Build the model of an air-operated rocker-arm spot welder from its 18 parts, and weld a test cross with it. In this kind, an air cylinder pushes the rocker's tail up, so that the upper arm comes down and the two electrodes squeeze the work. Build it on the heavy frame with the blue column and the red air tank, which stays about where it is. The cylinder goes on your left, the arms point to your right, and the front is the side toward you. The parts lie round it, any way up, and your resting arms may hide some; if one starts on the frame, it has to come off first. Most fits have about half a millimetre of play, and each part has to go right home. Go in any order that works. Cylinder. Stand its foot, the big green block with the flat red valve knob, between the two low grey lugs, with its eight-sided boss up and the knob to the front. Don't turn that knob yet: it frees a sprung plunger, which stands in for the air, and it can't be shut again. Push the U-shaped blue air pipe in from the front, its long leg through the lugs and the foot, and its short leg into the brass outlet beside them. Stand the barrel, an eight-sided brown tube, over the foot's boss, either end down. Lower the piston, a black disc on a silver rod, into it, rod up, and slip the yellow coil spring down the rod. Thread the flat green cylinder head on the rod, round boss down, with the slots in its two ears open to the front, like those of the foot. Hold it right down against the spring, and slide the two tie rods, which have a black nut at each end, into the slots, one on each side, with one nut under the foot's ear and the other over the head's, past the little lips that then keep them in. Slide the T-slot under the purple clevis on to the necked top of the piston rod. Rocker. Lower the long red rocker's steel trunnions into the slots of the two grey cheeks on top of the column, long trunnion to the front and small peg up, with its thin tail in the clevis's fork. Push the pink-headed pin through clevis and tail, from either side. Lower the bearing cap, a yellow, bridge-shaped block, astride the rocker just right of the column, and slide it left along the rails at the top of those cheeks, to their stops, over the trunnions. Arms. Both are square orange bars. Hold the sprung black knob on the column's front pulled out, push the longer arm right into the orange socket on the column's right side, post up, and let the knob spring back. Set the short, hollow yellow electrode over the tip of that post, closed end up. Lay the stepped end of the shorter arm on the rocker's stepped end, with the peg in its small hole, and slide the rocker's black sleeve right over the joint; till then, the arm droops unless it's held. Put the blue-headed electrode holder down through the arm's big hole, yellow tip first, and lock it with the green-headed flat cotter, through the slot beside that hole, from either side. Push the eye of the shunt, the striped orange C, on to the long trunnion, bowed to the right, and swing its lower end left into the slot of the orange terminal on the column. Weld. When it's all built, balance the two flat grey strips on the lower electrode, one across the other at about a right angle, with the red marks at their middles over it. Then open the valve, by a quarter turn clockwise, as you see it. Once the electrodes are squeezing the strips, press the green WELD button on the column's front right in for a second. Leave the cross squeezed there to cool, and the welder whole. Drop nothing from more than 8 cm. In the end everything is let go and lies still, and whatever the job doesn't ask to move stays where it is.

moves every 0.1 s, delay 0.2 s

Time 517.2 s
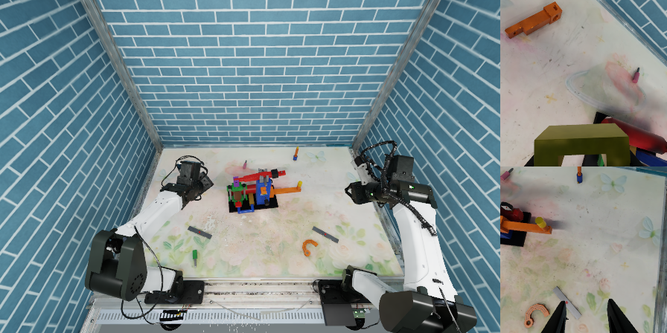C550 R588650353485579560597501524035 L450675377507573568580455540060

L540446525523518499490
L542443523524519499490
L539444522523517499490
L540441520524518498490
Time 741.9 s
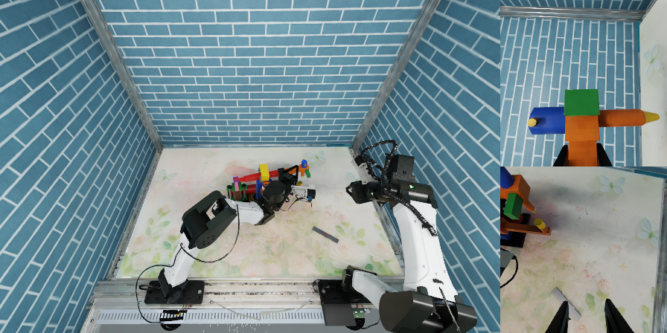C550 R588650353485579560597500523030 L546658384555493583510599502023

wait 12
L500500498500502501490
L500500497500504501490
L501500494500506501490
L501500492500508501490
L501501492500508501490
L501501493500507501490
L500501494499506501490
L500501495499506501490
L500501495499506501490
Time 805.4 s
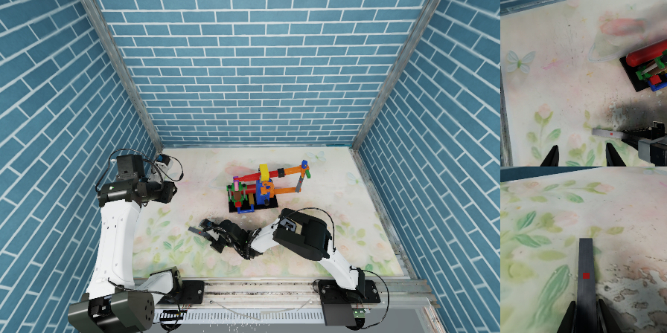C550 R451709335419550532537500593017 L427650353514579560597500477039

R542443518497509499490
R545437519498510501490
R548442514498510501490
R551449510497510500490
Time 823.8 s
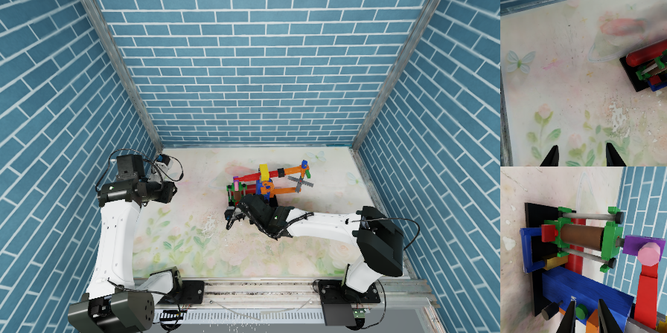C550 R495676358475555580488416554018 L427650353514579560597500477039

R485515507517513510500
R487514505516513510500
R491514503515511508500
R494511503513509507500
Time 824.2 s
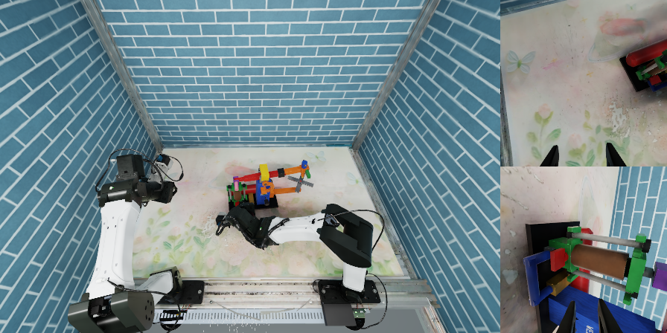C550 R489687358478548585491412547018 L427650353514579560597500477039

R497505503512508507500
R499500503510507506500
R502498506508506504500
R503497508507506504500
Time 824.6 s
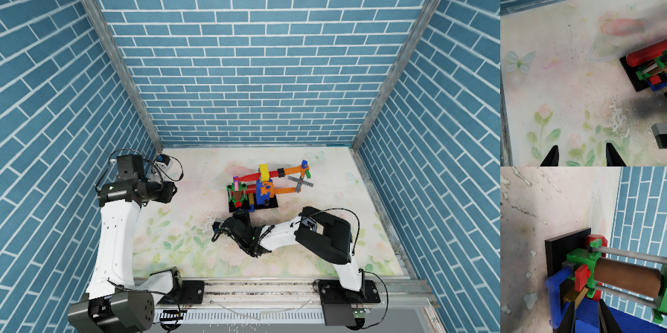C550 R485696357481542589492409541018 L427650353514579560597500477039

R504497510506506503500
R505496511505506503500
R504495511505506503500
R502493511505505504500
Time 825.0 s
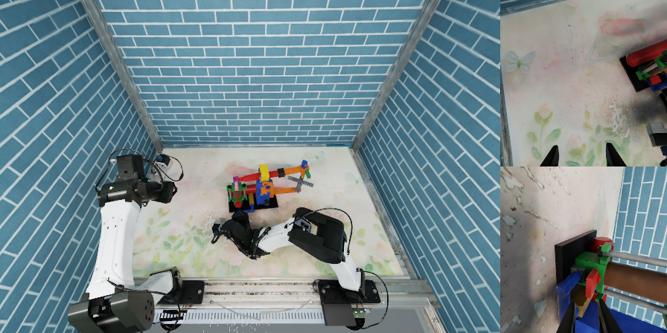C550 R485699357481542589491409541018 L427650353514579560597500477039

R502494512505505504500
R502493512505505504500
R501490510505504505500
R499487509505504505500
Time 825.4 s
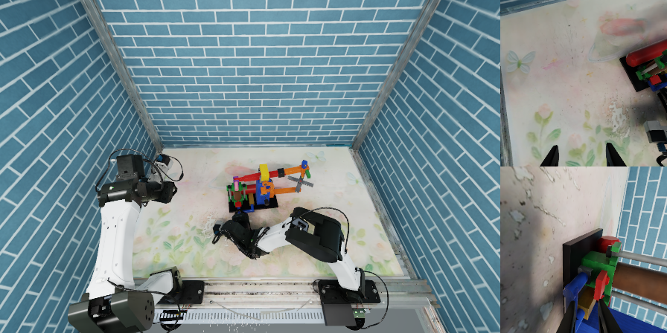C550 R485702358482542589490409541018 L427650353514579560597500477039

R499486508505504505500
R499486507505504505500
R500488507505504505500
R501489506505504504500
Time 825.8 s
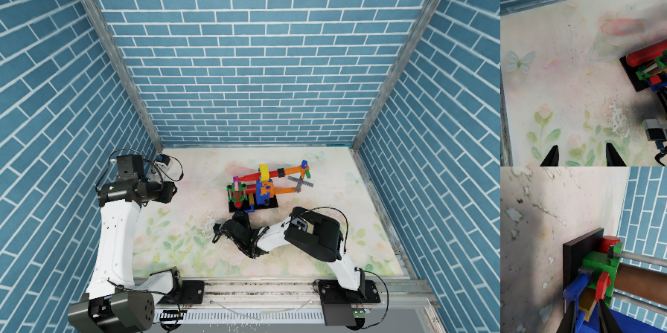C550 R485702359483542589490409541018 L427650353514579560597500477039

R502491505504504503500
R502494504503503502500
R502497502
hold
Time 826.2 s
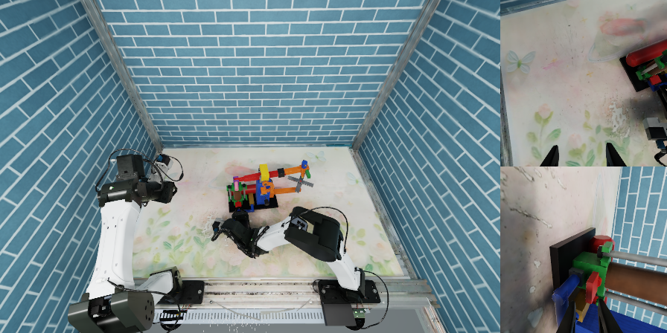C550 R485700360483539591494408538018 L427650353514579560597500477039

hold
R501502499
R500502499
R500502499
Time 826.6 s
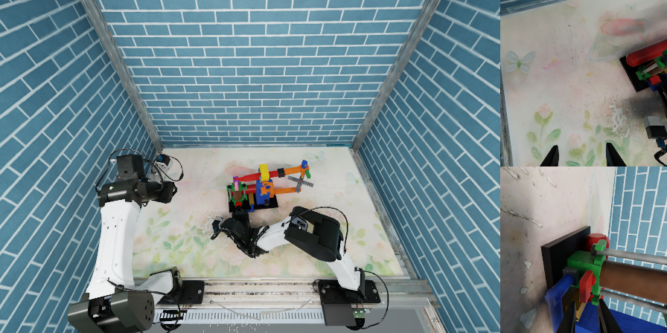C550 R485699361484537592496407537018 L427650353514579560597500477039

R500502499
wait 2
R500502501
R500503503
R500503505
R499503506
R497501507500500500500
R495500506
R495498504
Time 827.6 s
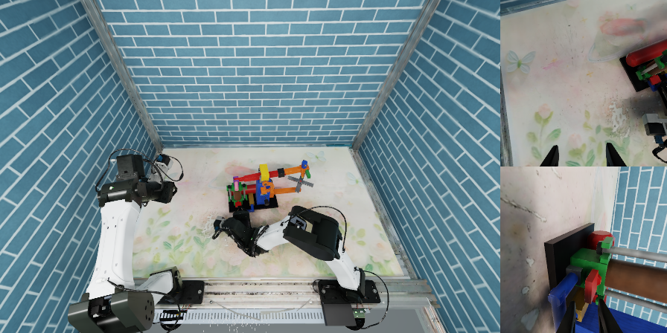C550 R486701362486538592494407537018 L427650353514579560597500477039

R496498502
R497498502
R496498501
R497498501
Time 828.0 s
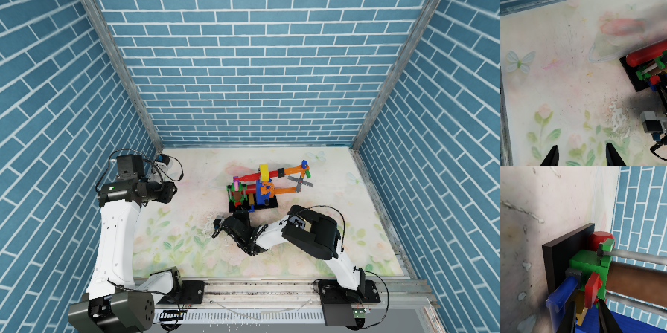C550 R486701363486537592494407537018 L427650353514579560597500477039

R496498501
R497499501
R497499501
R498500500
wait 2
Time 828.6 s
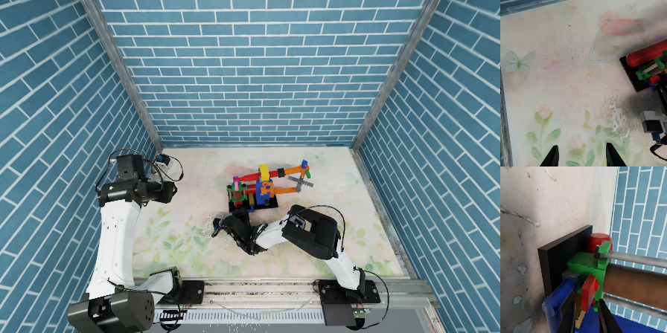C550 R485700364485537592495407537018 L427650353514579560597500477039

R500501501
R500502502
R500502504
R500502505
R499501505
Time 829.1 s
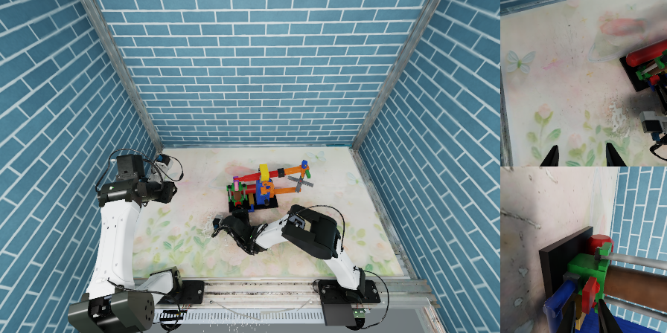C550 R485701364485538591495407537018 L427650353514579560597500477039

R499500504
R499500504
R499501504
R500501503
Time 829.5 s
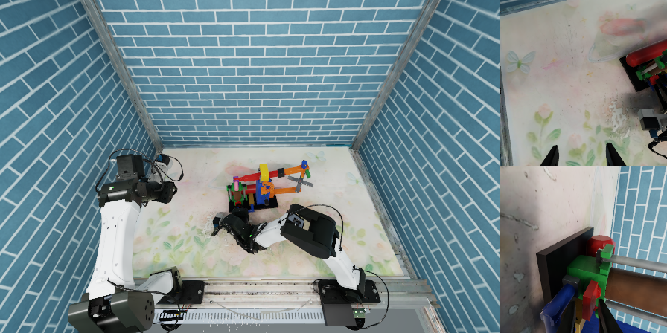C550 R485701365485538591495407537018 L427650353514579560597500477039

R500501502
hold
hold
R500500501500502504500
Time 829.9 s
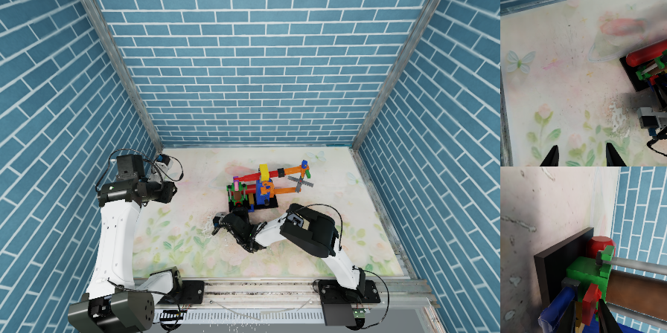C550 R485702366485538591495407537018 L427650353514579560597500477039

R500500500499503508500
R500500500498505512500
R500499500498506514500
R500499500498506515500
R501499500498506516500
R501499500497507516500
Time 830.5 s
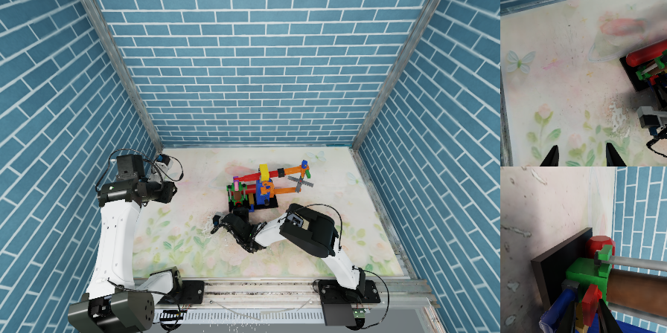C550 R484702366485537591505408539018 L427650353514579560597500477039

R501500500497507516500
R501500500496508520500
R501500500496510523500
R502500500495511526495
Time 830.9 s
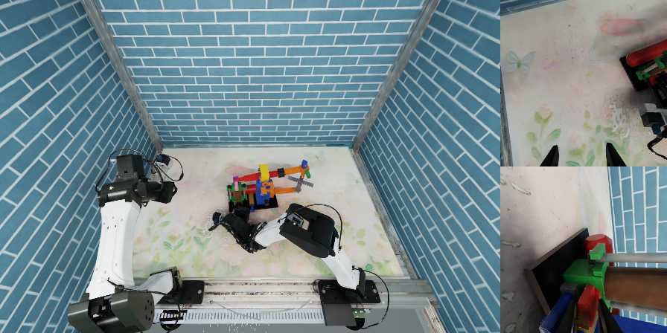C550 R484701366485537592519410540018 L427650353514579560597500477039

R502501500495511528495
R502501500495512529500
R503501500495512529500
R503501500495513530500
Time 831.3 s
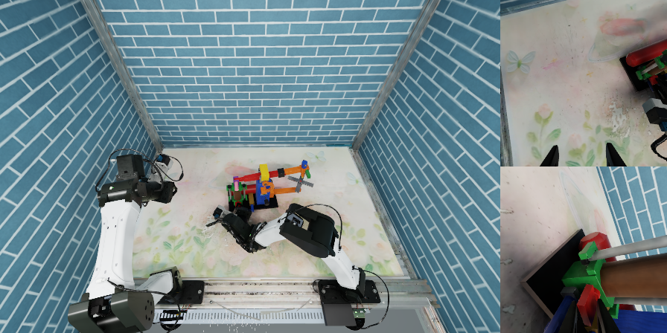C550 R484701366484537592541418540015 L427650353514579560597500477039

R503501500495513530500
R503501500494513530500
R503501501495513530500
R503501501495512529500
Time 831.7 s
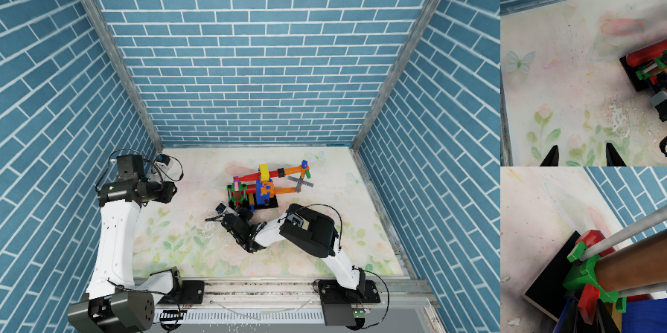C550 R484701366484537592564433538015 L427650353514579560597500477039

R503501501495512529500
R503501501495512528500
R503501500495512528500
R503501500495511527500
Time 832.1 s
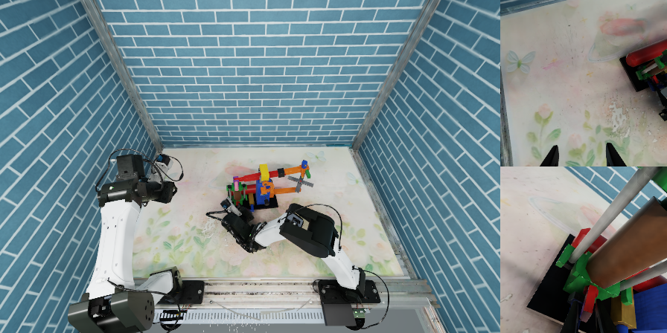C550 R484701366484537592585458532013 L427650353514579560597500477039

R503501500495511526500
R502501500495511526495
R502501500495511526495
R500500500500500500500
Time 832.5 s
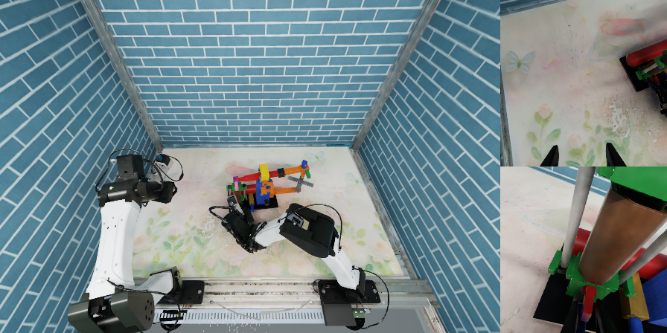C550 R485701366484537592594478525012 L427650353514579560597500477039

R500500500500500500500
hold
hold
R500500499
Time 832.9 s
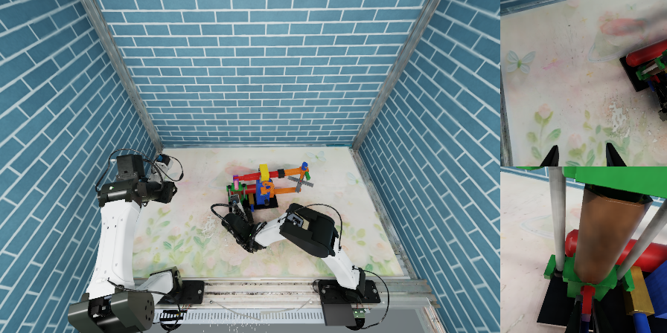C550 R485701366485537592597487521008 L427650353514579560597500477039

R501500498500500499500
R501500498499502506500
R501500498498505513500
R501500498497507519500
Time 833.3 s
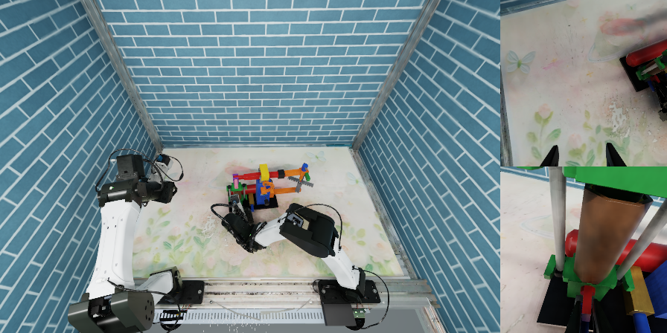C550 R485701366485537592597487521008 L427650353514579560597500477039

R501500498496509523500
R501500498496509522500
R501500498496508520500
R501500498497506515500
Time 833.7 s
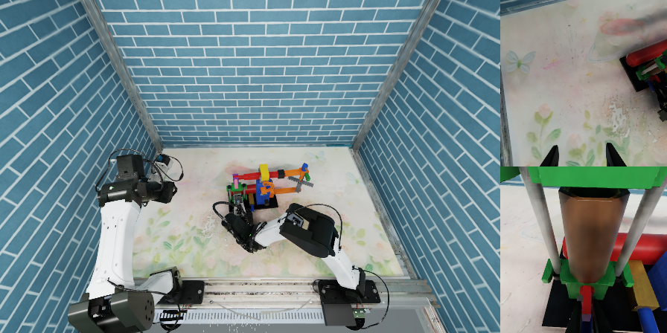C550 R485701366485537592599504515008 L427650353514579560597500477039

R501500498498504511500
R501501498498503508500
R501501498498503507500
R501500498498502507500
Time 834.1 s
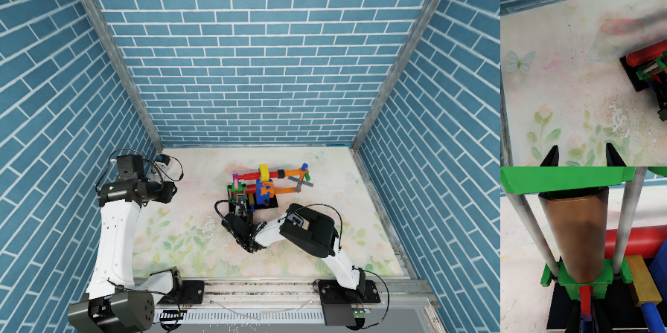C550 R485701366485537592599511512008 L427650353514579560597500477039

R501500498499502507500
R501500498499502506500
R501501498499502504500
R501501499499501503500
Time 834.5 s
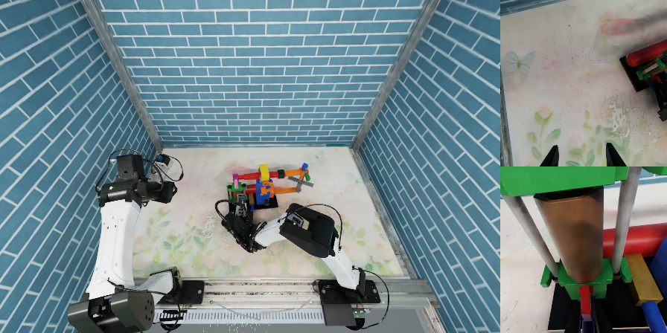C550 R485701366485537592598515510009 L427650353514579560597500477039

hold
R502501499500499496512
R501501498501497492511
R501500499502495485507
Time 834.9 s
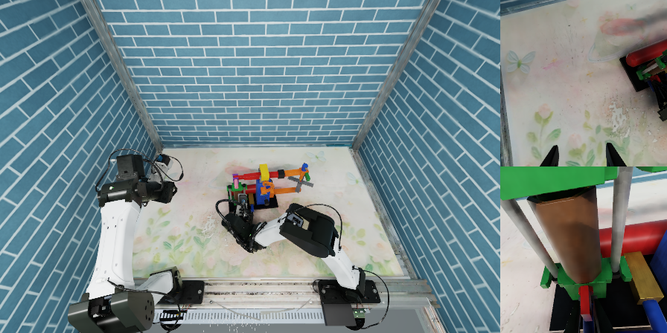C550 R485701366485537592598518509011 L427650353514579560597500477039

R501500499503493481500
R502499497503493482500
R503498495503494484500
R503497493502496487500
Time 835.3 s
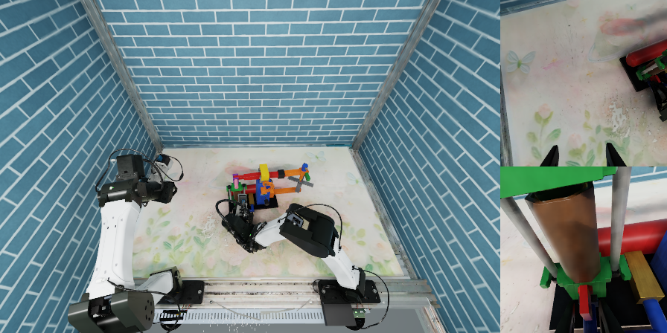C550 R485702366485537592598516510020 L427650353514579560597500477039

R501493492503496489500
R501489487503496490500
R503487483503497490500
R503483483503497491500
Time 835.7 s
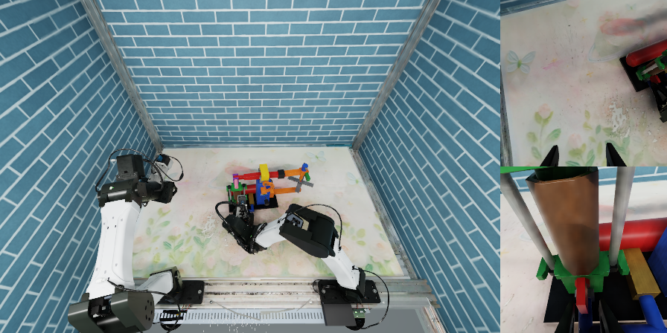C550 R486703364484538591599511512020 L427650353514579560597500477039

R504484488503499491500
R506485491503500491500
R508488493503500490500
R508488491504500490500
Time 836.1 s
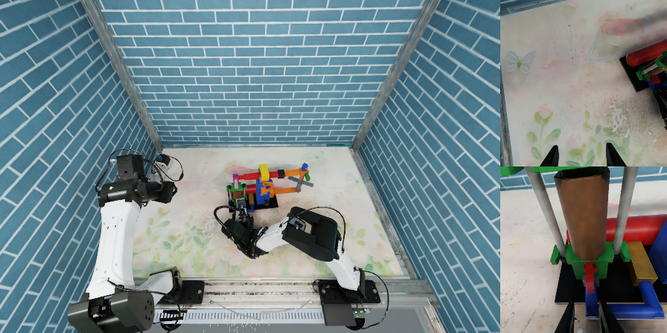C550 R485701360482539590598511515020 L427650353514579560597500477039

R508487490504500491500
R507487490504500491500
R507487492504500491500
R507487495504500491500
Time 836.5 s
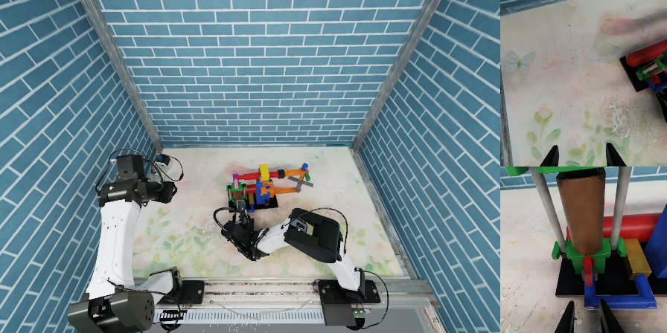C550 R485701357482539590598511515020 L427650353514579560597500477039

R507489497504500491500
R506490499504500491500
R506490499504500490500
R506490499504500490500
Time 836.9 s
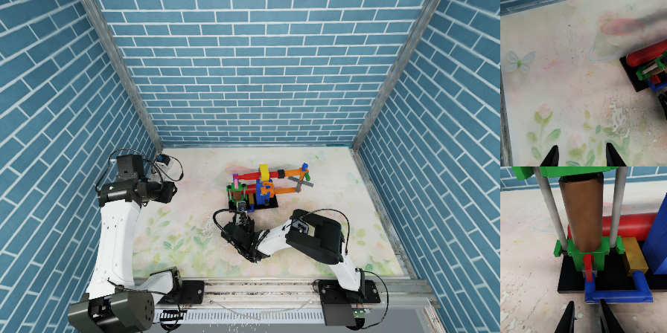C550 R486700356482539591598511515020 L427650353514579560597500477039

R505490499503500490500
R504491499503499492500
R503493500502499493500
R501497500502499494500
R501500500501499496500
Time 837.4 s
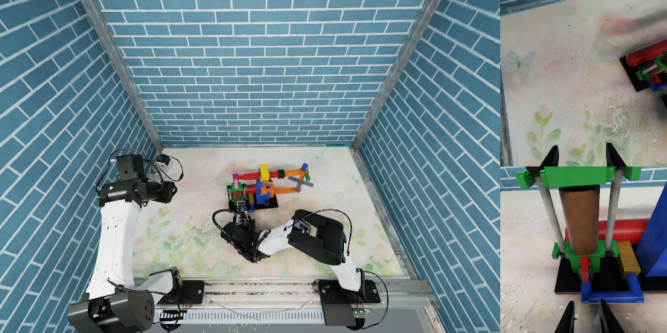C550 R487698356484538591599507514020 L427650353514579560597500477039

hold
hold
hold
hold
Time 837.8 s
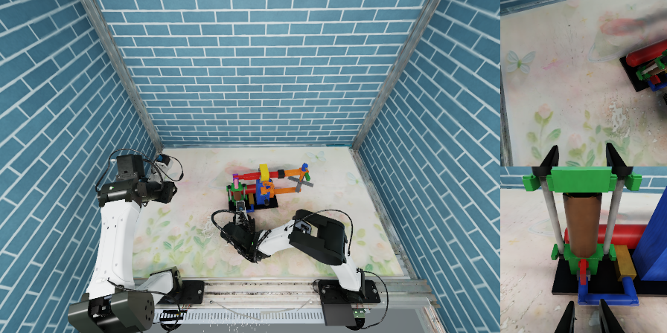C550 R487697356485537592599502515020 L427650353514579560597500477039

R502494504500499508480
R504486508500499515480
R517477513502499521494
R525467516503499526500
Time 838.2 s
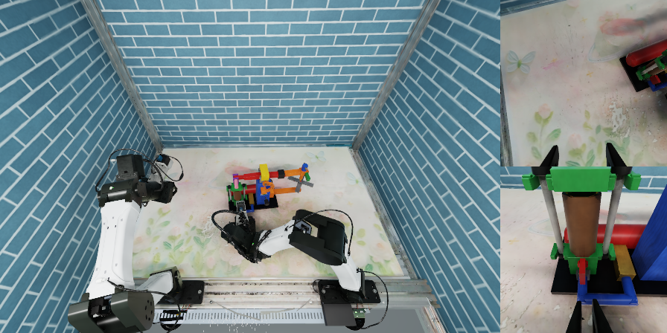C550 R489697355485537592599503515000 L427650353514579560597500477039

R531466516504500526500
R529466513504499525500
R518473509504498521500
R515478506503497517500
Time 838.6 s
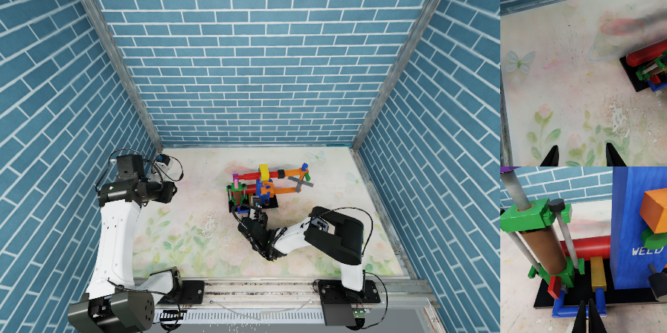C550 R500691359482532593598518513000 L427650353514579560597500477039

R513483505503497515500
R514485504503496512500
R511486504503497511500
R506489507502497509500
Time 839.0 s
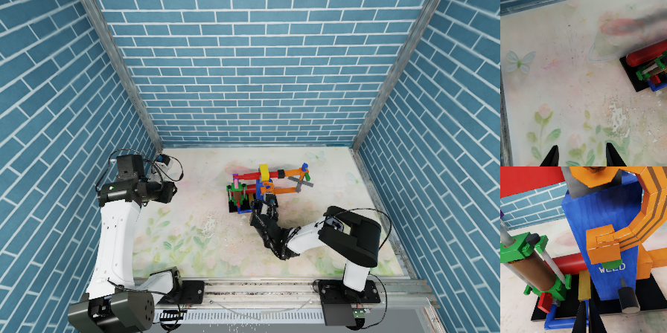C550 R508686361479527594595529512000 L427650353514579560597500477039

R502492509501498507500
R501495510501498505500
R501497509501499504500
R500497508501499503500
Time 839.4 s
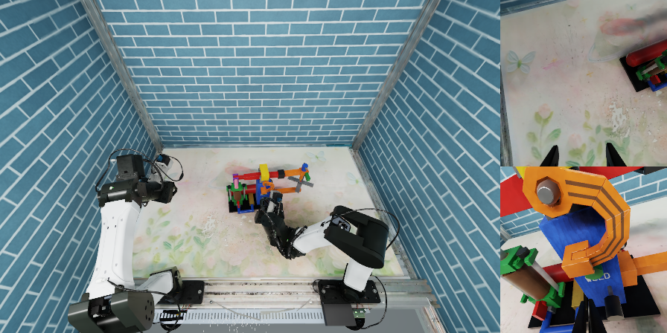C550 R512684362479525595593534512000 L427650353514579560597500477039

R500499508500499503500
R500499508500499503500
R498499507500498503500
R496499505500497503500
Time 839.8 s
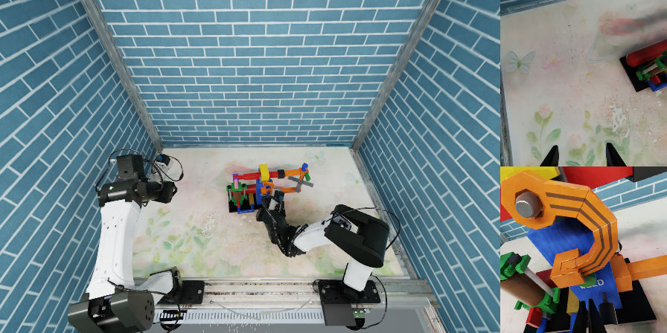C550 R514684364481525595594534510000 L427650353514579560597500477039

R495499503500497503500
R495499503500497503500
R495499503500497503500
R495499503500497503500
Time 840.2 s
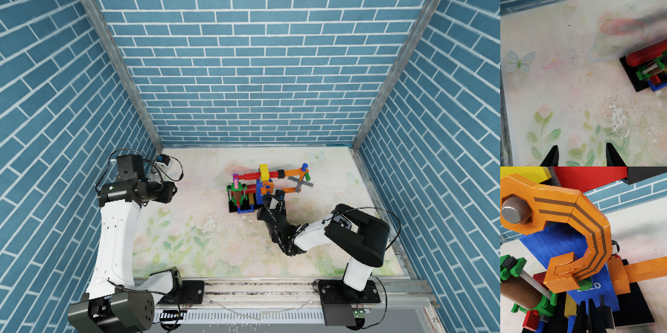C550 R514684365481525595594534510000 L427650353514579560597500477039

R496499502501498502500
R496499501
R497500501
R498502500
